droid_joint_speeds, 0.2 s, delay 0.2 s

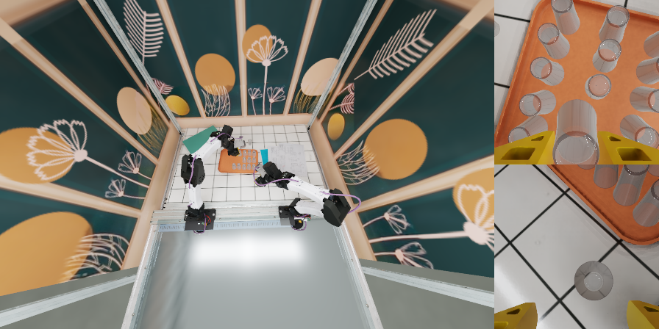R joints 46 64 36 -23 -6 1, 205 -85 106, 38 51 -77, 73 -68 -9, 52. L joints -25 116 100 -52 21 50, 404 53 133, 17 -47 -87, -97 -21 -8, 25. Camera -167 -11 946, 49 0 -87, -3 -100 -2

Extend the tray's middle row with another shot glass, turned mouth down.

[0.07, 0.06, 0.01, 0.00, 0.10, -0.03, 0.44, -0.04, 0.00, -0.05, 0.05, -0.11, 0.04, 0.89]
